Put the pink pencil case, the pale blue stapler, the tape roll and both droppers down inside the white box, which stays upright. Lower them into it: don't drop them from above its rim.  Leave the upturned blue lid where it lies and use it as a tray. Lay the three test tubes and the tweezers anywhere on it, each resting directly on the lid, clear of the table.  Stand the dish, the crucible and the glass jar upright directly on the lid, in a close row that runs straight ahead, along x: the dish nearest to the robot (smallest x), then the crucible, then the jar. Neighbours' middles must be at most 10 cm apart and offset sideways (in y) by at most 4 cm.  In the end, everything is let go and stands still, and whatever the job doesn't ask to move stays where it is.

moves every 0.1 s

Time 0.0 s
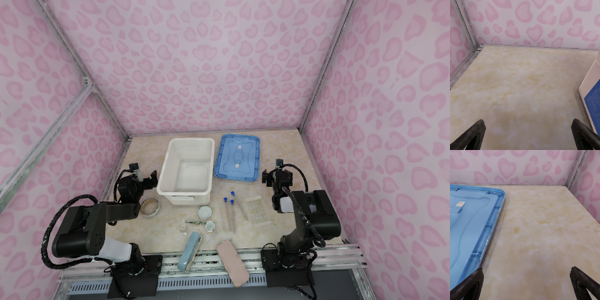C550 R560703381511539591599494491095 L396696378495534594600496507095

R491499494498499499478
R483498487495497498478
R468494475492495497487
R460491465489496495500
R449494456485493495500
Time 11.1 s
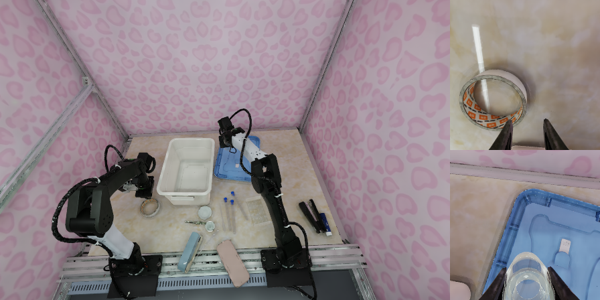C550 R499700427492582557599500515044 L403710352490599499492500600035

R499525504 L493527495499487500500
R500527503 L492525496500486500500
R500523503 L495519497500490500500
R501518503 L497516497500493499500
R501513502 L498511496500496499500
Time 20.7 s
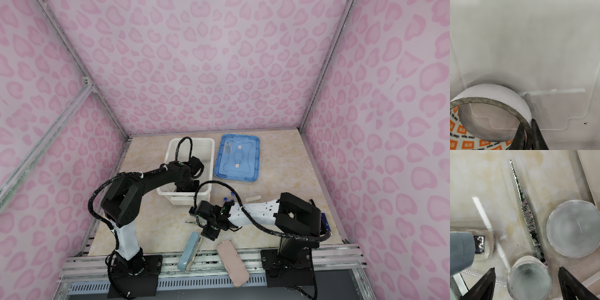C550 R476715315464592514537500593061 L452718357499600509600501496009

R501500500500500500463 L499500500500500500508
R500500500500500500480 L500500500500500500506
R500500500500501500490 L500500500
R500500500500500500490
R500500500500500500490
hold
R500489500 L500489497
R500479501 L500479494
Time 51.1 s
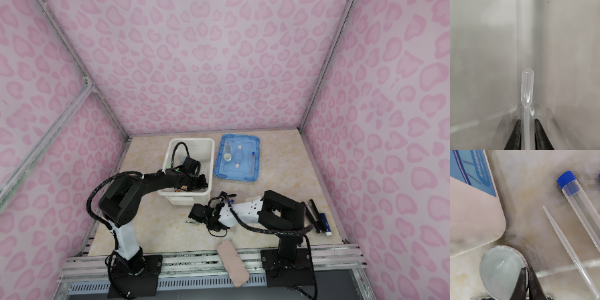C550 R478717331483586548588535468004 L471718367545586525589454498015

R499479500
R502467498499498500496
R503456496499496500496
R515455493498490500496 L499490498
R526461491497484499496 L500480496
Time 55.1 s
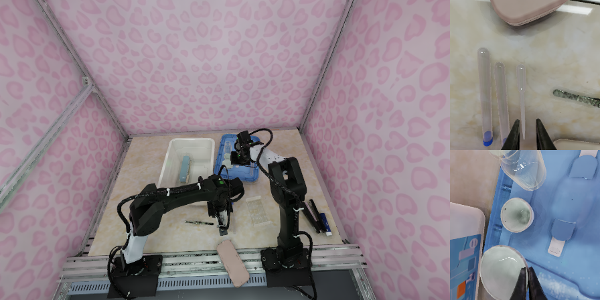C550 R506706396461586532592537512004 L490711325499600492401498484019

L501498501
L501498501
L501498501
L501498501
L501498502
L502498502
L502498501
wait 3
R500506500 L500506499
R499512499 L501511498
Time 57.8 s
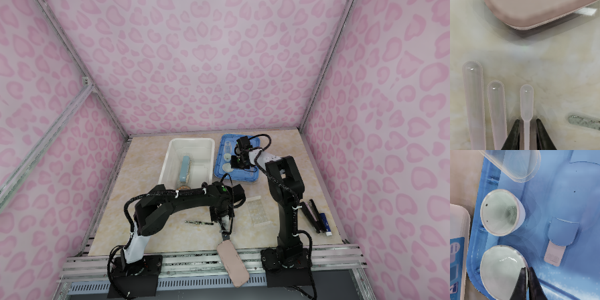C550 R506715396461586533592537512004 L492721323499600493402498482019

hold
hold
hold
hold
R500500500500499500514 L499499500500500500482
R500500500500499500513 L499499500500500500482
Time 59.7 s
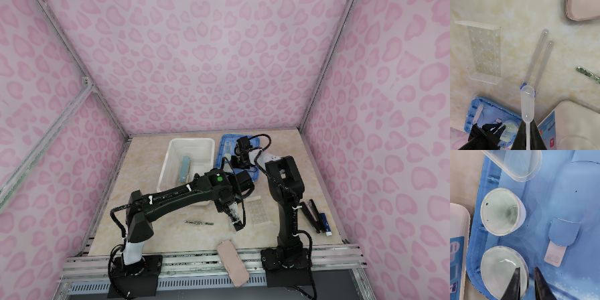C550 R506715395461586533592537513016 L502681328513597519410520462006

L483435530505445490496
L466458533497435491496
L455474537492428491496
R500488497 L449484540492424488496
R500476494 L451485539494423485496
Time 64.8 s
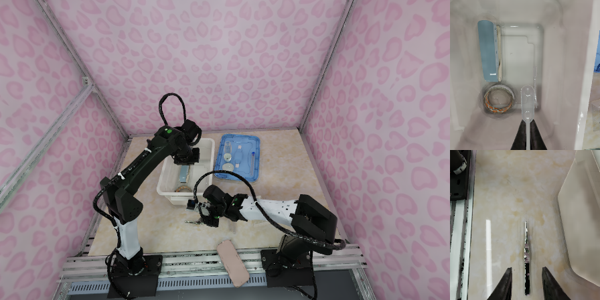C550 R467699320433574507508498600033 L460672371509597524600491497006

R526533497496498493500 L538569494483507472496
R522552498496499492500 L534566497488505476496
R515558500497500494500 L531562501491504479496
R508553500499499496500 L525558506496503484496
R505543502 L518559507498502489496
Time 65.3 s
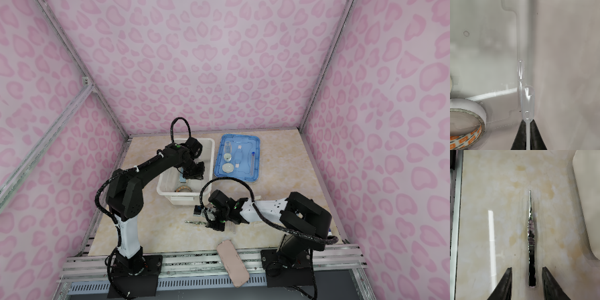C550 R474713318438578503508503600033 L468703368532595504595468499006

R502527504 L512549505500502493496
R502519504 L510537506502502495496
R505516502 L509522506502502496496
R507517500 L507514504501502497496
R509518499499500497500 L505509500500502498496
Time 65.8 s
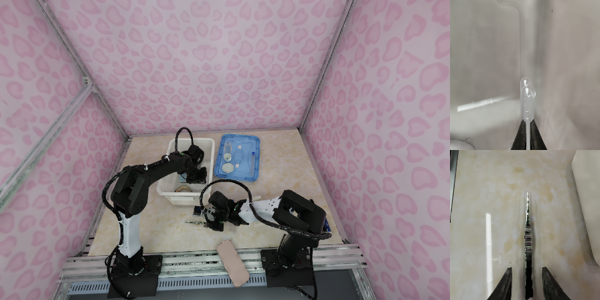C550 R472715320435576504507500600033 L469714371535593506594465498006

R510518499499500496500 L503508497
R511518498498500496500 L502508495497502499496
R511518498498500496500 L502508494497502499496
R511518498498500495500 L502508494497502499496
R509515498499500496500 L502508494497502499496
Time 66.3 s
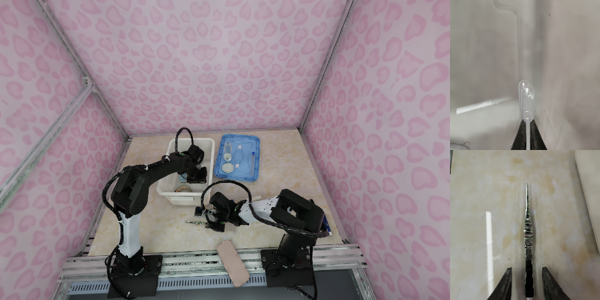C550 R474718319437577504508501600033 L470714371536593507593464498006

R505508499 L501507494497502499496
R503503500 L501505495
L501502497
hold
hold
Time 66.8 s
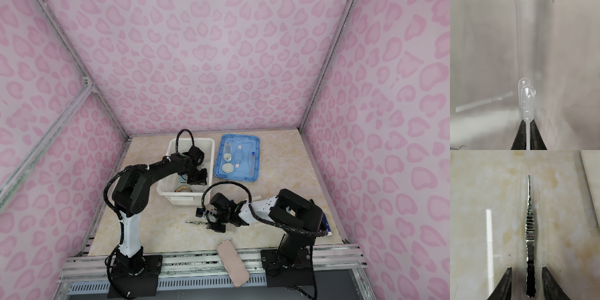C550 R474720319437578503507501600033 L470716370537593504593463497006

hold
hold
R500501501500500499466 L499500500500499501514
R500500501500500499466 L499500500500499501510
R500501501500500500486 L499500500500499501507
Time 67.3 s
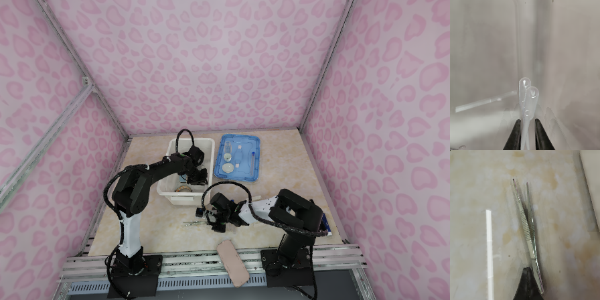C550 R474719319437578503507501600000 L470716370537593504593463497016

R501501500
hold
hold
R500489500
R500479500
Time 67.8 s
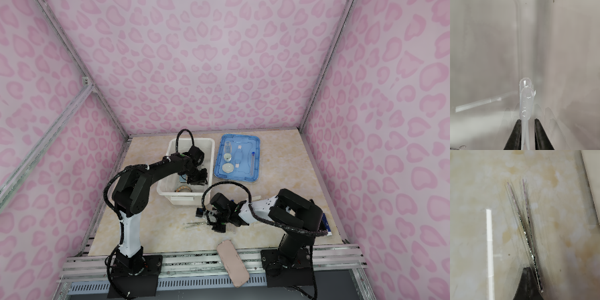C550 R475720319438579503507502600000 L470716370537593504593463498015

R508463501501503498500 L499490498
R513448504502506497500 L499479495500501500500
R536450502501514492500 L497459489503509500500
R559463498498520485500 L496439486507516499500
R582482498494528479500 L495417482512527498500
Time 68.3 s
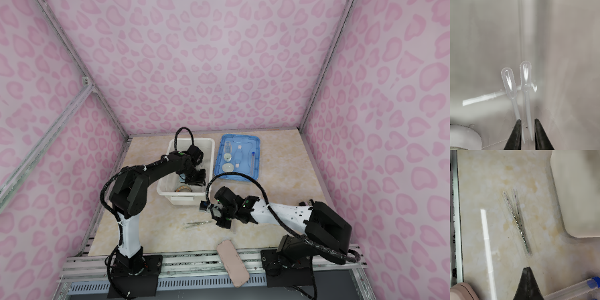C550 R485703320443581513519497598000 L468710366534594501594466492015

R593492500492533476500 L493406477514535498500
R588497511493539478500 L492405467514544499500
R579498519495542480500 L491411457513549501500
R560496541500548487500 L497422443513555503521
R544491559505552493500 L502429432512559503521
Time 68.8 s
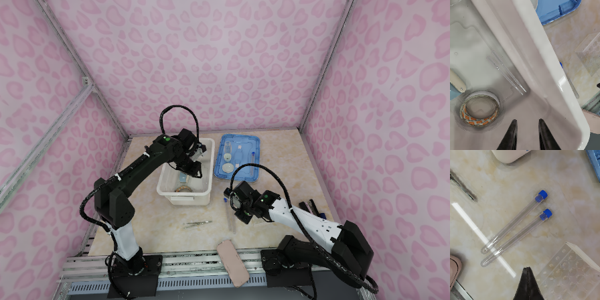C550 R513701330474592530563493578000 L468677357535594500575472440030

R526489575511553499500 L510450419513563503534
R514488583515553504500 L513467413513565502523
R503489589519550508500 L516493412513564501534
R498488592521548512500 L518512418512562499523
R493493592521544513500 L522529427511558497527
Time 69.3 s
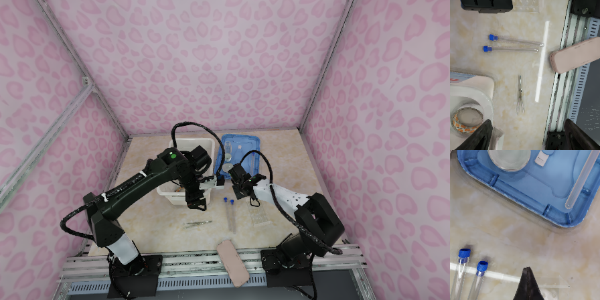C550 R517704356497589546594486532000 L475671326527595486516482403080

R490496591520541514500 L529534437511556494516
R487499581518535513500 L535536443510555490508
R487500571516529511500 L539536446509554488500
R489497554513521509500 L540539448506553487500
R491495541510515507500 L541544448504552487500
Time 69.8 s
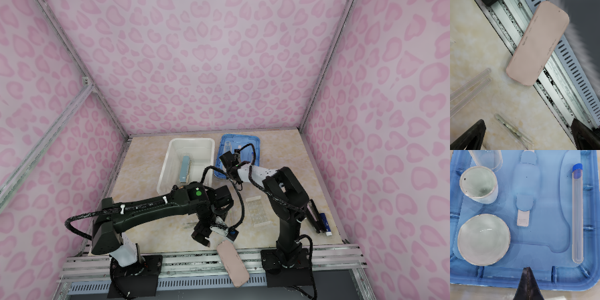C550 R512710383509582556600494493000 L486688299517596477447489416095

R495491526508510505500 L537542453502545488500
R498489517507507503500 L534536456500539488500
R500489511506505501500 L528523467499529490500
R500490509505504501500 L523516474498521492500
R500490509505504501500 L515507484498512494500
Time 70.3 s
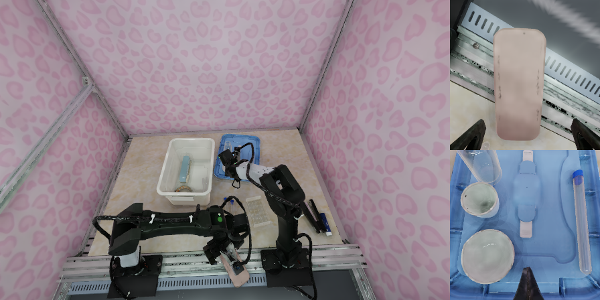C550 R511710388509581558599498487000 L497705284511596473414495449095

R500490509505504501500 L511499490497507494500
R500492507504503501500 L508495494497504495500
R500495505503502500500 L505494494497503496500
R500498502 L504495494497503497500
L503495494497503497500
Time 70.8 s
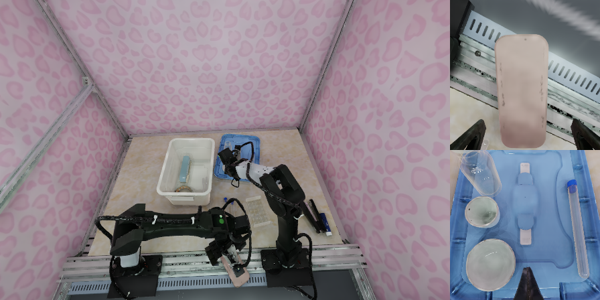C550 R511708390511578561599499484000 L499706283513595472412498452095

L503495494497502498500
L502496496498501498500
L502496497
L502496499
L501497499
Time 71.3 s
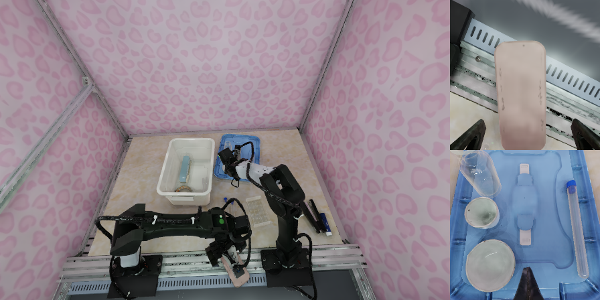C550 R511708390511578562599499484000 L499705282513594470412497453095

L501497500
L501497500
L501497501
L501497501
L501497501
L501497501
L501497501
L501497501
L501498501
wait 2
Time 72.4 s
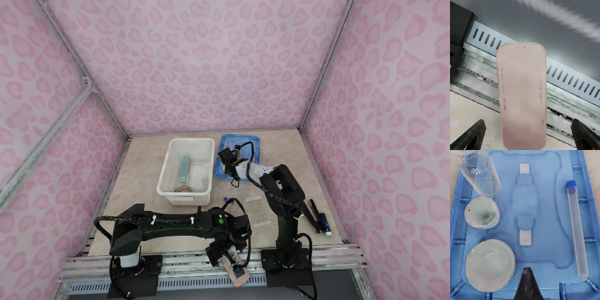C550 R511708390511578562599499484000 L499704282514594470412498453095

hold
L501501499
L502501498
L505507496
L507514494
L508523493500498501500
L507532494500497502500
L503539496500497504500
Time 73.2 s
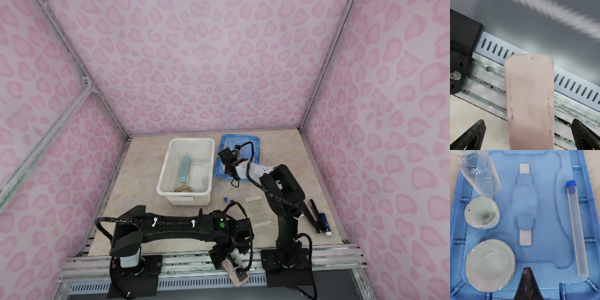C550 R511708390511578562599499484000 L503706280518594470411502454095

L498543498500498506500
L496538500500498505500
L496533501500499504500
L496527500500499504500
L496524500500499504500
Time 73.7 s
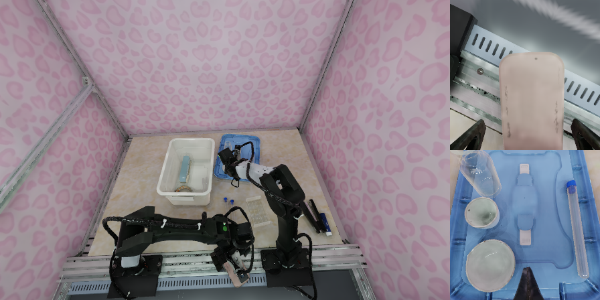C550 R511708390511578562599499484000 L504712279518594470412502453095

L494522500500499505500
L492521500500499505500
L491520500500499506500
L491520500500499506500
L491520500500499506500
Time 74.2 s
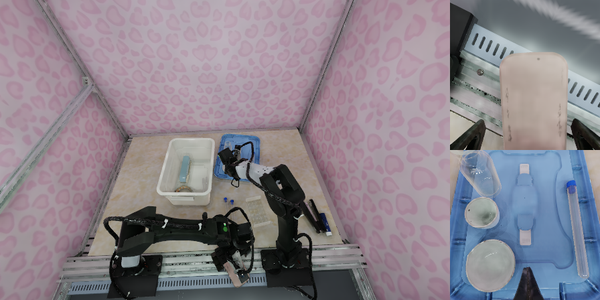C550 R511708390511578562599499484000 L504714279518594470412502453095

L492517500500499506500
L495511500500499504500
L498503501
hold
hold
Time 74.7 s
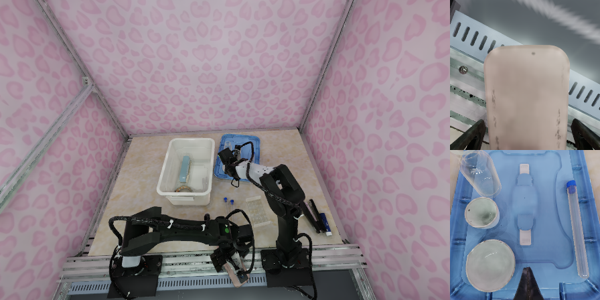C550 R511708390511578562599499484000 L502718279514594470412498452095

hold
L500500501501500500466
L500500500500500500466
L500499500500500500481
L500499500500500500491
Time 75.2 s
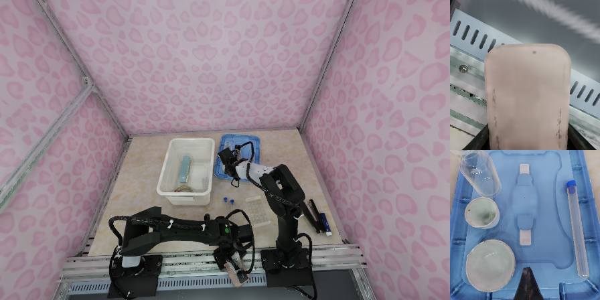C550 R511708390511578562599499484000 L502718279514594470412498452070

L500499500500500500491
L500499500500500500491
L500488500
L500477500
L497456509503491502490
L496435518505483502490
L488420535508468503490
L478416548510457504490
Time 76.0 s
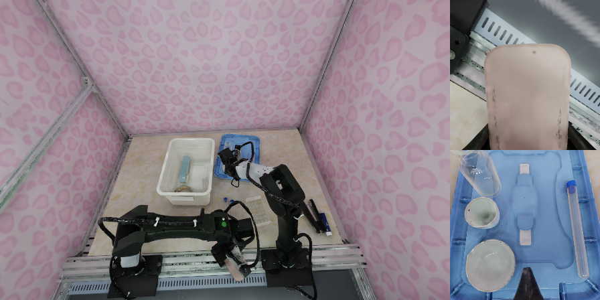C550 R511708390511578562599499484000 L501706282514596475419497442070

L466423559510447506490
L459432563510442506490
L457438563509440504490
L458439563509439501490
L459440565508438498490
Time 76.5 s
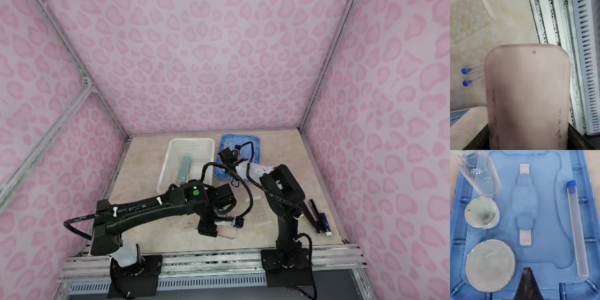C550 R511708390511578562599499484000 L487679308517599500483503402070

L459442566507437495490
L458451569506436493490
L458459571505435492490
R500488500 L459470575503435491490
R500475499 L461478577503435491490
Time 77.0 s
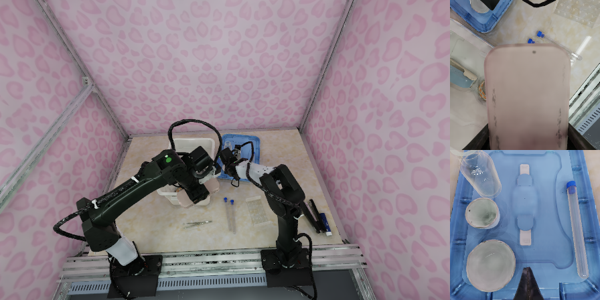C550 R511707390511578562599499484000 L470664336515597519561506421070

R498467489498498501500 L464492579502436492490
R497464476496497502500 L466503579501438493490
R495475451493494503522 L470508571502446495490
R491486432491492504522 L474506564504453495490
R490506414489491504522 L483501549505466496490
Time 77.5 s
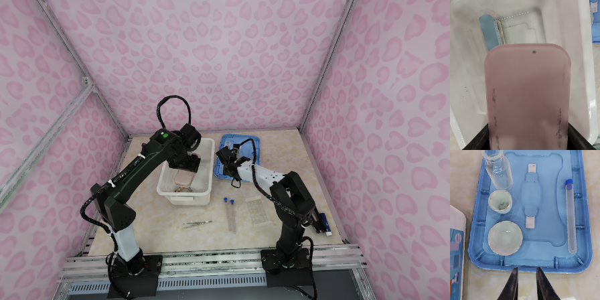C550 R508698378504581559600501491022 L457668363502597524598502481070

R493521406486491503507 L488498538506476497490
R493527406486491502500 L494494524506486498490
R491526410487491503500 L497492515505493498490
R487522421489492501500 L499491511505496499490
R486520430489493499500 L499491511505497499490
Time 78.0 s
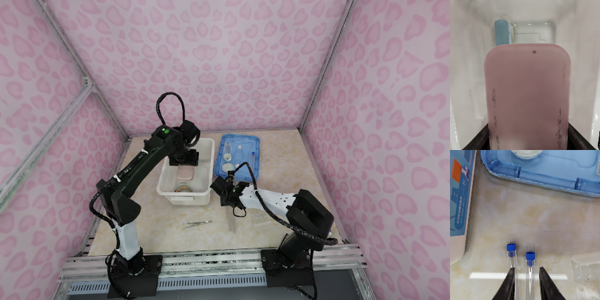C550 R501706344494589545600502508027 L455669369501597525600501495070

R489517447491495497500 L498492510505498499490
R496515458493496495500 L498493509504498500490
R505512474495499495500 L498494509504498500490
R510511484496501495500 L499495507504499500490
R513510491496502495500 L499498504
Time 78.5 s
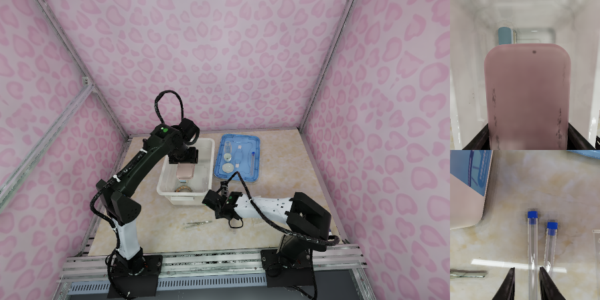C550 R495708333492591541599503514027 L455667370500596528600501496070

R513510492497501495500 L499499502
R512509492497501495500
R512508493497501496500
R510508494498501496500
R507506495498500497500
